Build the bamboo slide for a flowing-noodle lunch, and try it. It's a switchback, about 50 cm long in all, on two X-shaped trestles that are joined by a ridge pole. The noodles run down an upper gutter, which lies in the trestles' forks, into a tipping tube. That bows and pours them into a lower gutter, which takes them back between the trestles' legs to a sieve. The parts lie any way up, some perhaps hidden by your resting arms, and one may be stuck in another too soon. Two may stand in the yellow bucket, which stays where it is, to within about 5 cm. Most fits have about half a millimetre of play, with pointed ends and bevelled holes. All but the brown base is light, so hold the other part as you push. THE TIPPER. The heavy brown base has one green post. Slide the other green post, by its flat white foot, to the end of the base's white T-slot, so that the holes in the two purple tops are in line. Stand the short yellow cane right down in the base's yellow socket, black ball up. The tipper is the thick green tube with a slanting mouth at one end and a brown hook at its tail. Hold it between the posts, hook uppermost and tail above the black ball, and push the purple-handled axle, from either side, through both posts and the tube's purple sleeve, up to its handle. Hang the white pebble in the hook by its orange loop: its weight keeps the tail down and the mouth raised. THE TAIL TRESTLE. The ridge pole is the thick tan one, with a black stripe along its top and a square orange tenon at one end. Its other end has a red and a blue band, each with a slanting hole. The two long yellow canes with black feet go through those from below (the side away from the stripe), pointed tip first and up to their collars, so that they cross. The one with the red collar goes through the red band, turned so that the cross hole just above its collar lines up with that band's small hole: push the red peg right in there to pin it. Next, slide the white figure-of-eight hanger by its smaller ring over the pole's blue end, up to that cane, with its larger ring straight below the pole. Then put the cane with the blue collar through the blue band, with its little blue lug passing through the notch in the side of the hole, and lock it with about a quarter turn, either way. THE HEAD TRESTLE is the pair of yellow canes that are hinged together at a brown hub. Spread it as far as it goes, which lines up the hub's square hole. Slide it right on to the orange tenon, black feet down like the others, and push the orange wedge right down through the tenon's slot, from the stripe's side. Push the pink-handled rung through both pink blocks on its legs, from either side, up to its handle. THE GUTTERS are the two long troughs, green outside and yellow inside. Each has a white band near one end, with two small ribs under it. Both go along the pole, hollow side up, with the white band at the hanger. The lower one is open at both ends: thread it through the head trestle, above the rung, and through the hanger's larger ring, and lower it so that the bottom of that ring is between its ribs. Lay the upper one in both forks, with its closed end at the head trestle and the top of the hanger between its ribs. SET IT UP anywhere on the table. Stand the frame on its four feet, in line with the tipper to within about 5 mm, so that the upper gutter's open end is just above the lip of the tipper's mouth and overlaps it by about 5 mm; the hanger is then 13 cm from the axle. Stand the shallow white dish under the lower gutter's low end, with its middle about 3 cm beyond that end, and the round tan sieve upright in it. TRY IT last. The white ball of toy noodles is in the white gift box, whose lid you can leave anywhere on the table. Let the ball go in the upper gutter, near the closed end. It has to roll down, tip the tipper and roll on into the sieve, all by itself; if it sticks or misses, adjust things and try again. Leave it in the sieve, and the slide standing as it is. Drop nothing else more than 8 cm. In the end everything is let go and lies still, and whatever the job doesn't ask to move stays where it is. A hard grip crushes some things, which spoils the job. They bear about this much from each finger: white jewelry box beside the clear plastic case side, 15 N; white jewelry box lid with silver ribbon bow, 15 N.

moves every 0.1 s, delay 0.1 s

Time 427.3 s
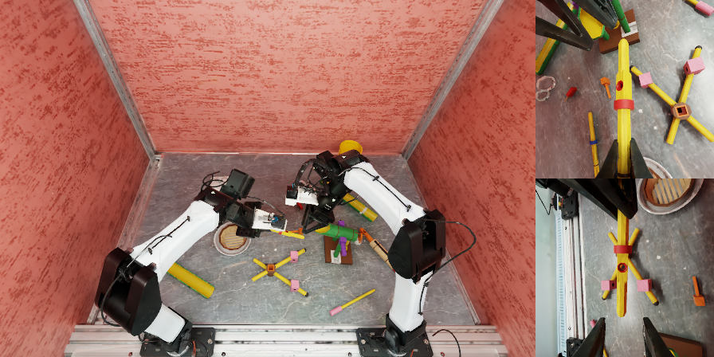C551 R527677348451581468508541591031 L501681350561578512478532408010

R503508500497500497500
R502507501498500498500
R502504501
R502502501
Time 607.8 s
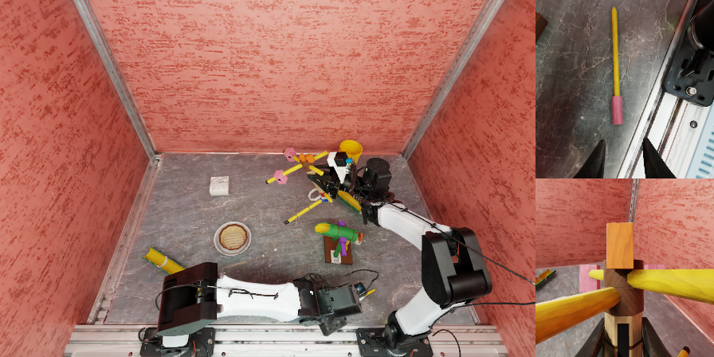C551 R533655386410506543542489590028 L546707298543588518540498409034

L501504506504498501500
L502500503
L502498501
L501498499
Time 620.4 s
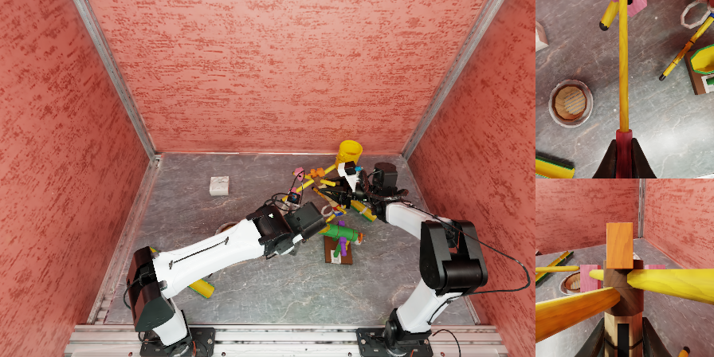C551 R544671384407517532533504594028 L508671339502586551595515472014

L502510496496500503490
L502508496496501502490
L503508497497501502490
L503508497497501502490
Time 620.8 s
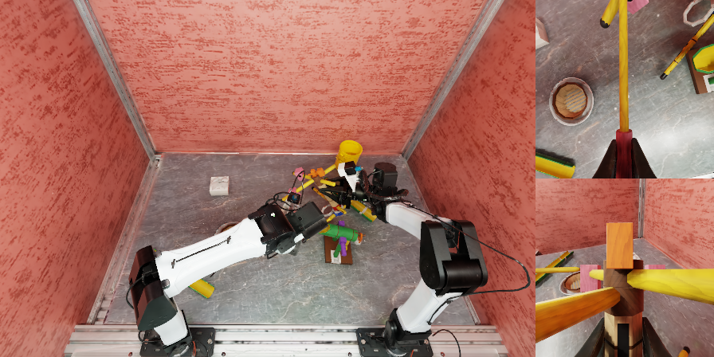C551 R544671384407517532533504594028 L508672339500586550595516472014

L503507497497501502490
L502504497
L502501498
hold
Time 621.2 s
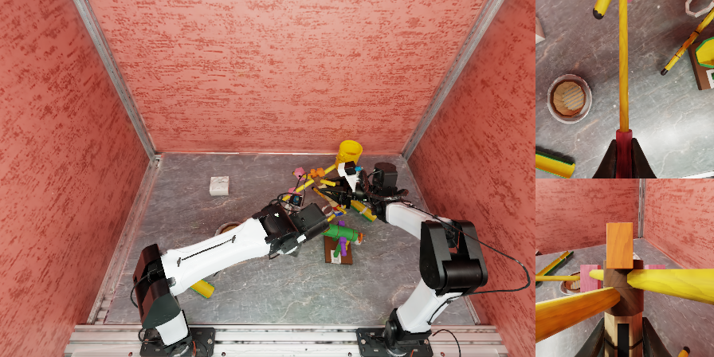C551 R544671384407517532533504594028 L508674338499588548594517471014

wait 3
L500499503
L500499506
L500499506
L499501504
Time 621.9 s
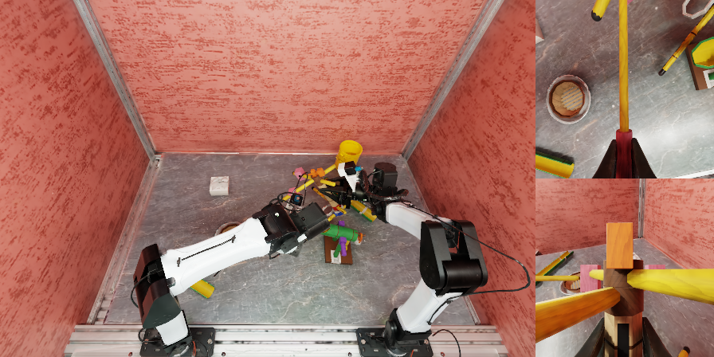C551 R544671384407517532533504594028 L509673338500588548594516471014

L499501504
L498501504
L499501506
L499501507
L500501507
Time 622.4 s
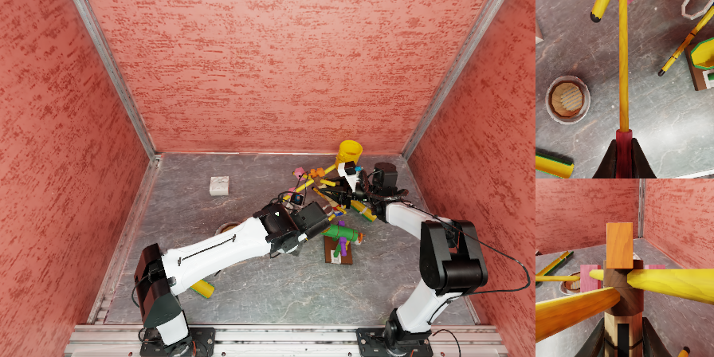C551 R544671384407517532533504594028 L509673339499588548594516471014

L500501506
L500500505
L500500504
L500500504
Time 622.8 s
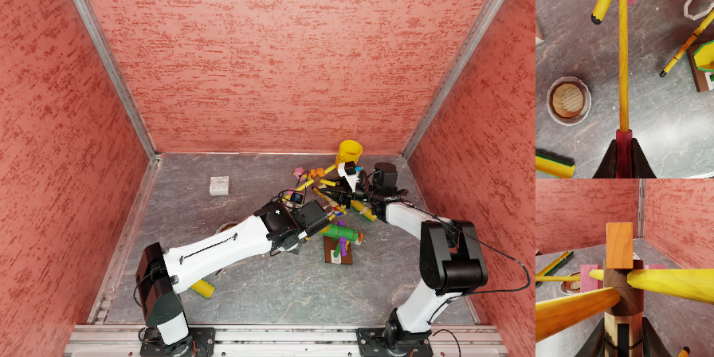C551 R544671384407517532533504594028 L509673340499588548594517471014

L501500504
L501500504
L501500503
hold
hold
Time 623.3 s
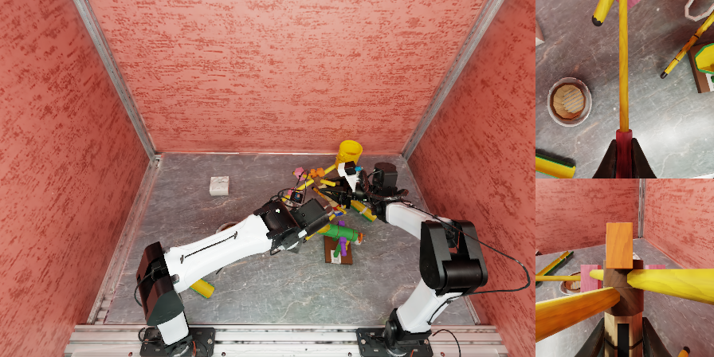C551 R544671384407517532533504594028 L509673340499588548594517471014

hold
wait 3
L500500503
L501500506
L502500507
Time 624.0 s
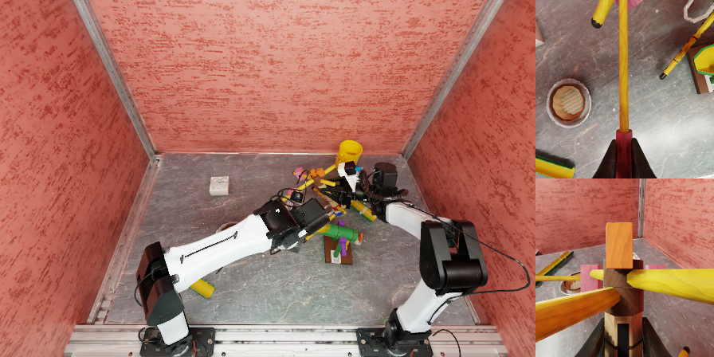C551 R544671384407517532533504594028 L509673341499588548594517471014

L503501508
L504501508
L503500507
L504500508
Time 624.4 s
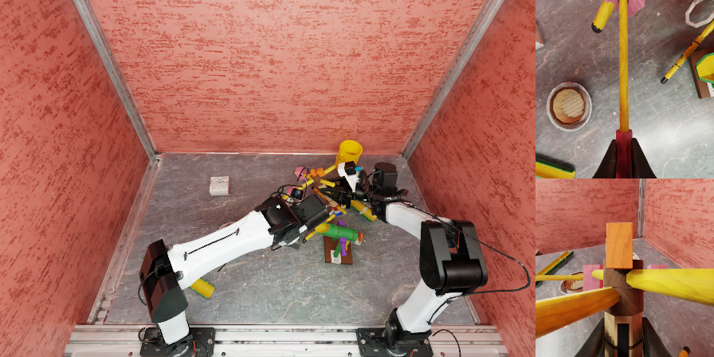C551 R544671384407517532533504594028 L510674344499588548594517471014

L503500507
L503500507
L503500508
L504500508
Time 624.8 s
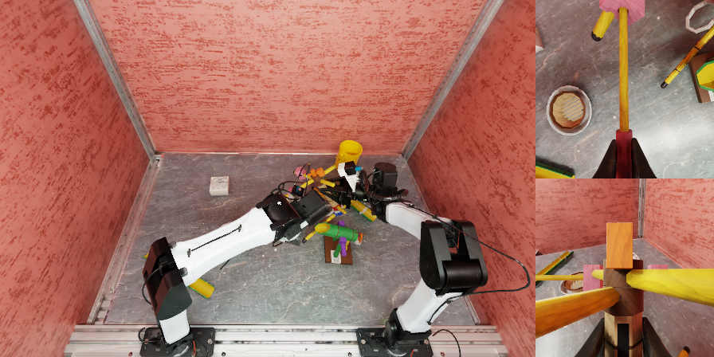C551 R544671384407517532533504594028 L510674346499588548594517471014

L504500508
L504499509
R499499498 L503499510
R498499497 L504499511
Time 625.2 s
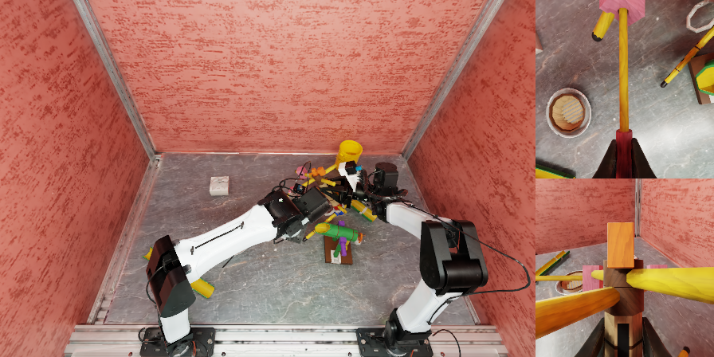C551 R545672385408518534535504594028 L511674347499588547594517470014

R498498496 L504500513
R497497496 L505500514
R496497495500497501490 L505500515502498498490
R496497494500496501490 L506500516503498498490
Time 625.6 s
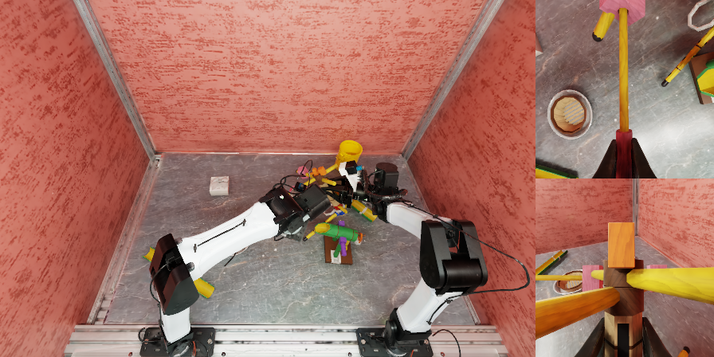C551 R546672386408519535537504593028 L511674348498589546593518468014

R495497494500496501490 L507500518503498498490
R495496494500496501490 L507500519503497497490
R494496493501495501490 L507500521503497497490
R493495492501495502490 L500500500500500500490
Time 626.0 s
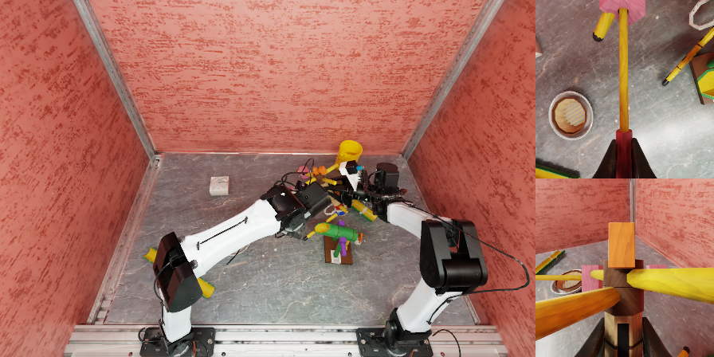C551 R546673387409519537538504592028 L512674349498589545593518467014

R493495491501494502490 L500500500
R492494490501494502490
R492494490501494502490
R493494491501494502490 L498503501502501499490
R493494491501494502490 L497505501504502498490
R494494492501494502490 L498505504505502498490
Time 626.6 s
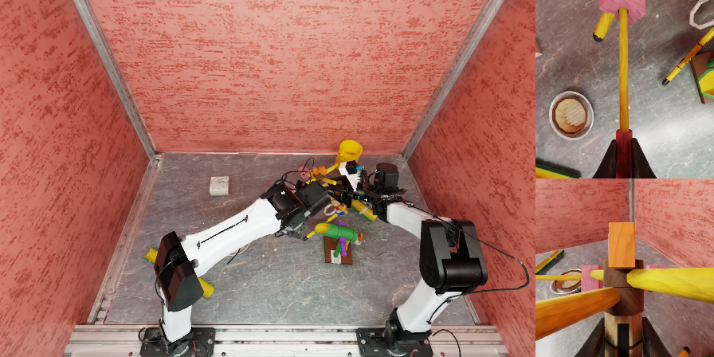C551 R546673387409519537538505592028 L511674349498590544592519466014

R495494493501495501490 L501505508504502498490
R497495495501496501490 L504504509503501498490
R497495495502497501490 L506503511503501498490
R497494496502497501490 L507503514503500497490
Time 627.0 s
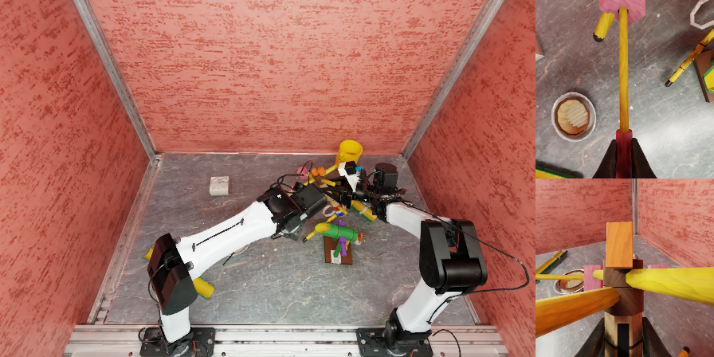C551 R545673386408519535537505593028 L510675349498589546592520465014

R497494495502497501490 L508503516503500497490
R497494495502497501490 L510503518503500497490
R497494495502497501490 L511503520503500496490
R497494495503497501490 L512503521503499496490
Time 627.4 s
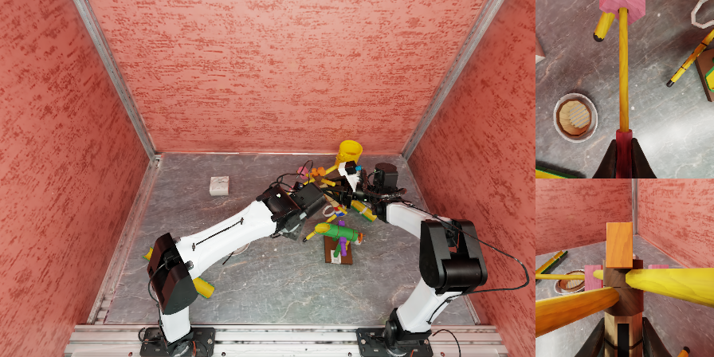C551 R546673386409519535537506593028 L509675350498589545591521463014

R497494495503496501490 L513504522503499496490
R496494494503496501490 L514504524504498496490
R495494494503495501490 L514504524504498495490
R493494493503495501490 L514504525504497495490
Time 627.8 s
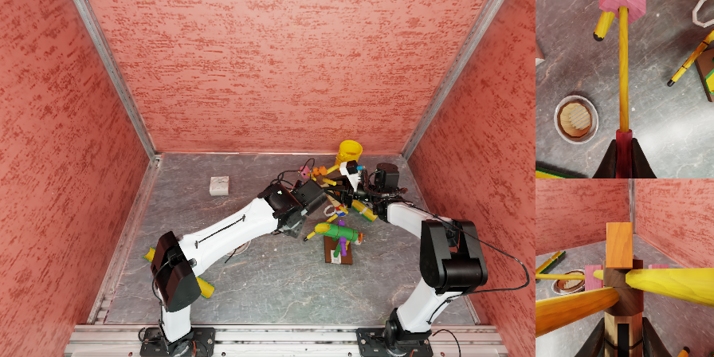C551 R547673387409520537539506592028 L510675351498590544590521462014

R492494492503494501490 L515503527505497494490
R492494492503494501490 L516503527505497494490
R492494491502494501490 L517501529506497494490
R492494490502493502490 L518500530507497493490
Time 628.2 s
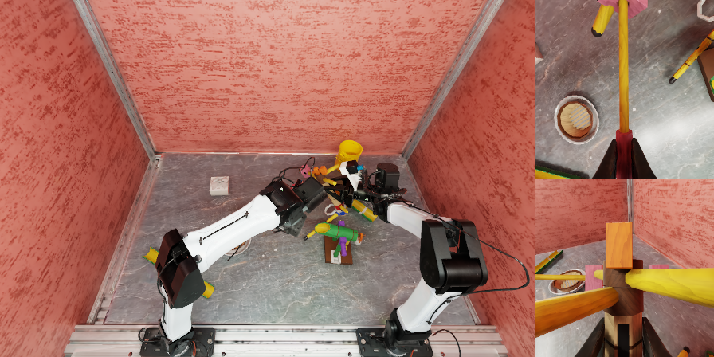C551 R547673387410520538540505592028 L510676352496591542590522461013

R491494490502493502490 L518499531508497493490
R491494489501493502490 L519499532509497492490
R490495488501492502490 L520499534509497492490
R490495488500492502490 L520498534509497491490
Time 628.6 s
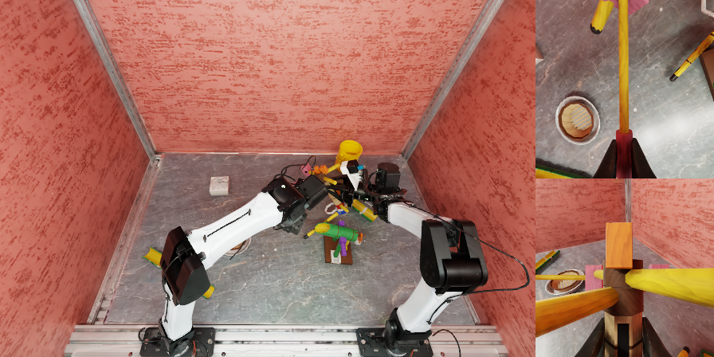C551 R548673388410519540541503591028 L510676354495591541589522461013

R489495487500492502490 L521498536509497491490
R488495486500491502490 L521497537510497491490
R488495485500491502490 L522497537510497490490
R487495485500490503490 L523496538511496490490
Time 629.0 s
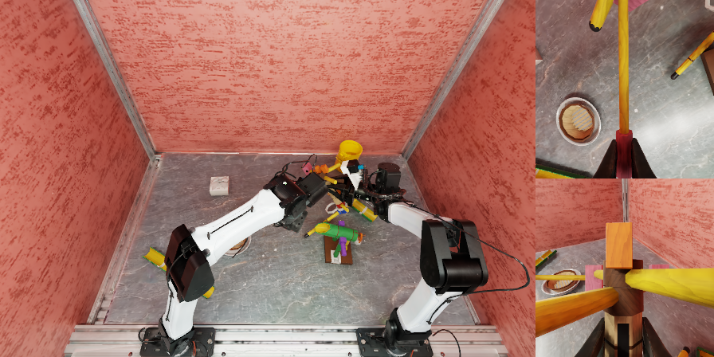C551 R548673389411520541543503590028 L510677355494592539589523460013

R486495484499490503490 L524496540512496489490
R486495483499489503490 L524495540512496489490
R485496482498489503490 L500500500500500500490
R485495481498488503490 L500500500
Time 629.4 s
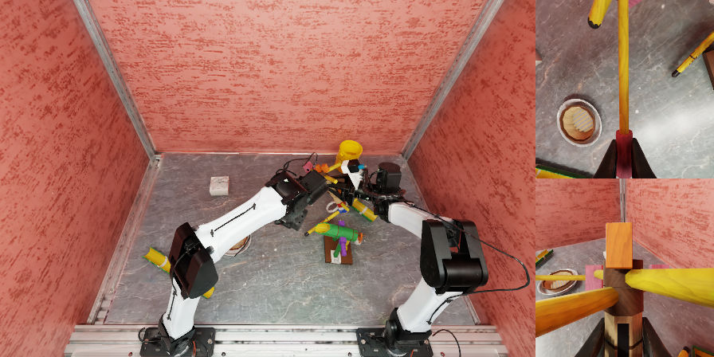C551 R549673390412520543544501590028 L510678356493592537588523459013

R485495481498488503490
R488494483499489503490 L504499504
R489493484500490504490 L505499506503499497490
R490492484500490504490 L506499507503499497490
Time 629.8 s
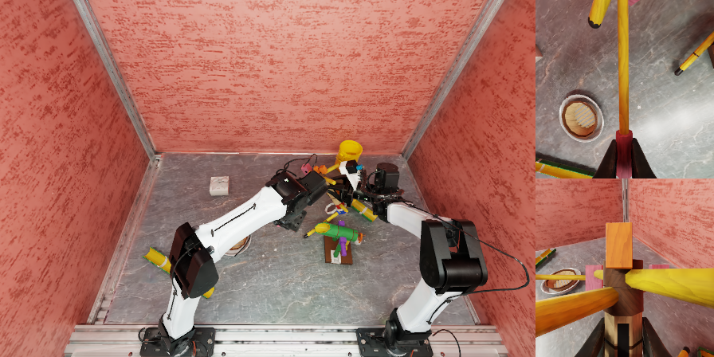C551 R548674389411521541543503590028 L509678355491593536588524458013

R490492485500490504490 L506499507503499497490
R490492485500490504490 L506499507503499497490
R490492485500490504490 L506498507503499496490
R490492485500490504490 L508498505504500496490
R490492485500490503490 L509498503506501495490
R490492485500490503490 L509498506506500495490
R491492486500490504490 L509498510505500496490
R492493487500492503490 L511498513505500496490
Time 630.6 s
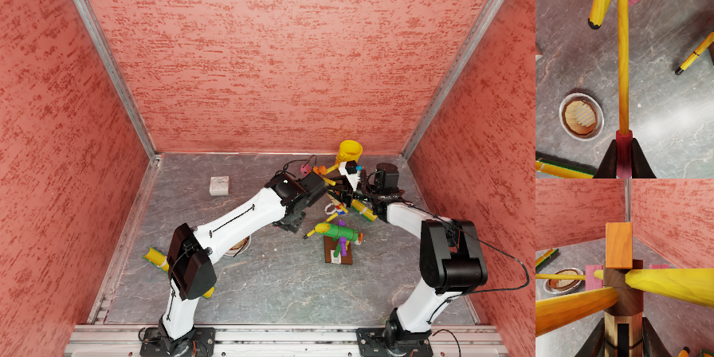C551 R547674388411520540541503591028 L509678354491593536587524458013

R492493488500492503490 L512498516505500496490
R492493488499492503490 L513499519505500496490
R492494488499492503490 L514499520505500496490
R492494488499492503490 L515500523506500495490
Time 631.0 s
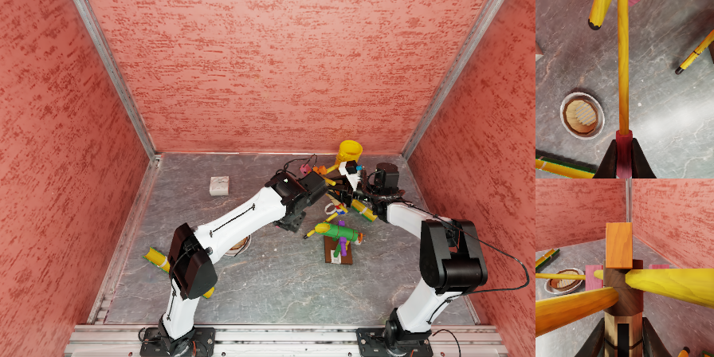C551 R547673388410520539541503591028 L508677354490593535587525458013

R492494488500492503490 L517501525506500495490
R492494488500492503490 L517501526507500494490
R492494488500492503490 L518501529507499494490
R491494487500492503490 L519502530507499494490
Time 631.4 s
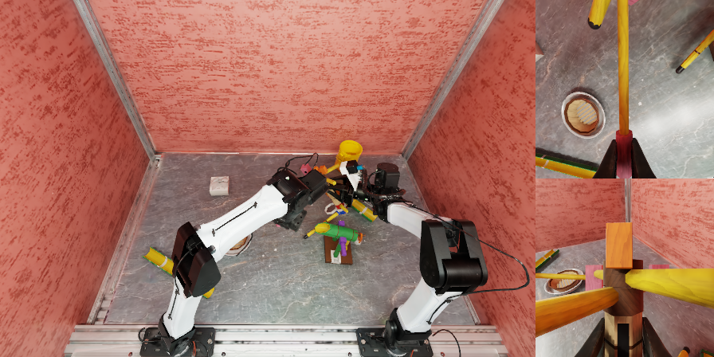C551 R547673388410520540541503591028 L509677354489594533587525457013

R490494487500491503490 L520501531508499494490
R489495486500491502490 L520502533508499493490
R488495485499491503490 L520502534509499493490
R488495485499490503490 L521501534509499492490
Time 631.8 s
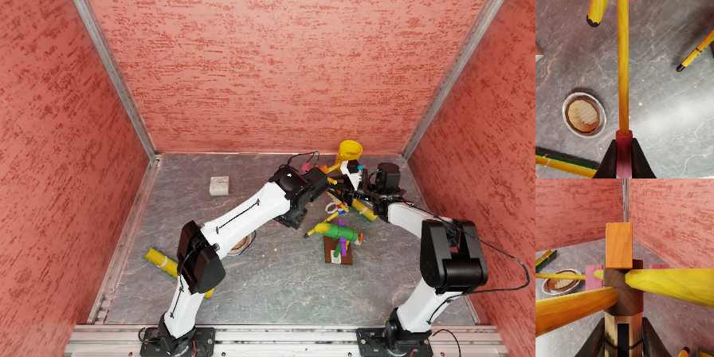C551 R548673389411520541543503590028 L509677356488594531586525456013

R488495484499490503490 L522501536510499492490
R487495483499489503490 L523500537511499492490
R486495483499489503490 L523500537511499491490
R486494482499489503490 L524500539512498491490
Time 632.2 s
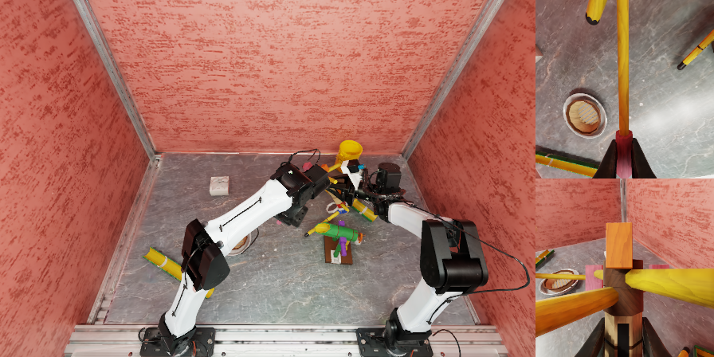C551 R549673390412520543544502590028 L509677357487595530586526455013

R485494482499488503490 L525500540512498490490
R485494481499488503490 L526500541512498490490
R484494481499487503490 L526499543513498490490
R483494480499487503490 L527499544514498489490
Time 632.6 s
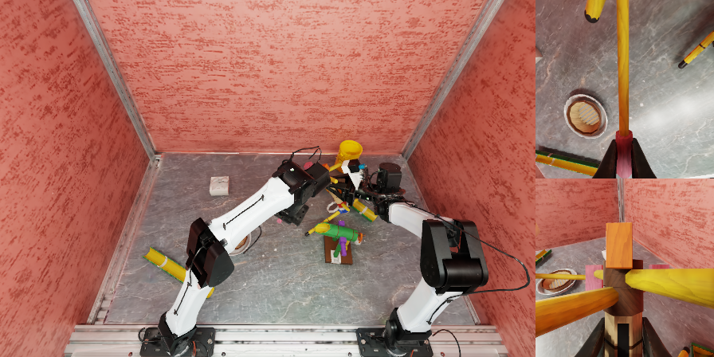C551 R550673390413520544545502589028 L510677358486595528585526454013

R482494479499487504490 L527498544514498489490
R481494478499486504490 L528497545515497489490
R481494478499486504490 L529497546515497488490
R480495477499485504490 L529498546516497488490
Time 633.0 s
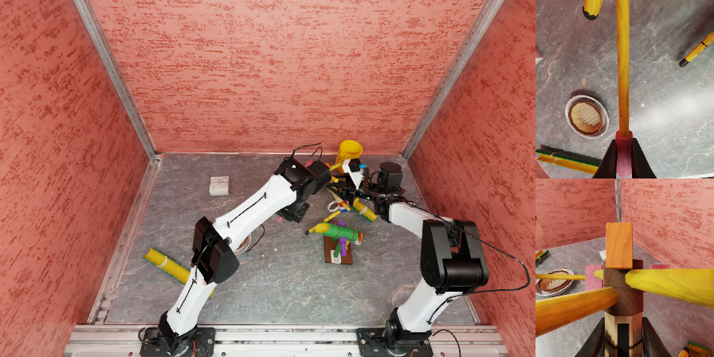C551 R551673391413520546547501588028 L510677360484595526585527454013

R479496476498485504490 L529498545516497487490
R479495475498484504490 L528498544516497487490
R479496475498484504490 L528498543517497487490
R479496475498484504490 L528498543517497487490
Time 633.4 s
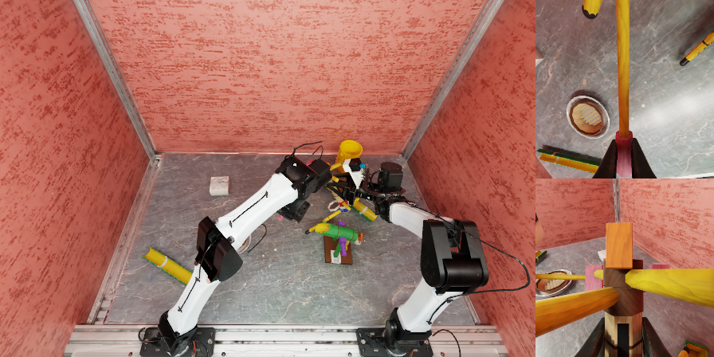C551 R551673391414520546548501588028 L510677360484595526584527453013

R479496475498484504490 L528499543517497487490
R479496475498484504490 L528499543517497487490
R479496475498484504490 L528498543517497487490
R479496475498484504490 L529499543517497487490
R479496475498484504490 L528498537517497487490
R479496475498484504490 L528497532518497487490
R479496475498484504490 L526497528518496487490
R479496475498484504490 L524494523519496487490
R487498484497490502490 L518489511515497489490
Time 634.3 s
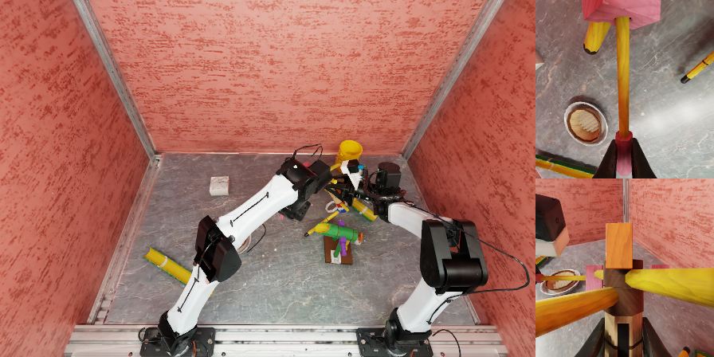C551 R548672389411519541542500591028 L511680362485594530586527457013

R490497485496491503490 L517487508515498489490
R492497486495492503490 L517486507515498490490
R494497488495494503490 L516485505515499491490
R496498490494495503490 L515484504514499491490
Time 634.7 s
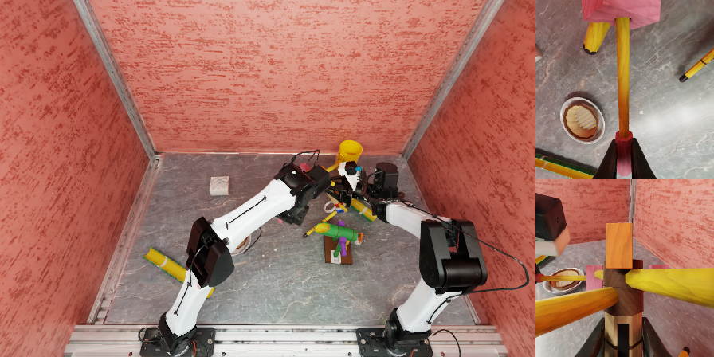C551 R545672387409518537537497593028 L510680359485594531588527461013

R498498492493496503490 L514483503514500492490
R499499494493498503490 L514483502514500492490
R501499496493499502490 L513483501514501493490
R501499498494500502490 L511484499514501493490
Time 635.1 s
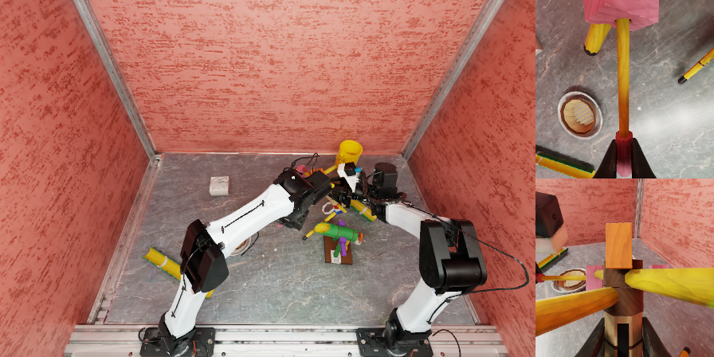C551 R544672385407517533533499594028 L510679355486593534589527464013

R502499500495501501490 L510485498513501494490
R502498502497502501490 L510486501512501494490
R504498503498503500490 L509487501511501495490
R504498505500503500490 L508489500510500496490
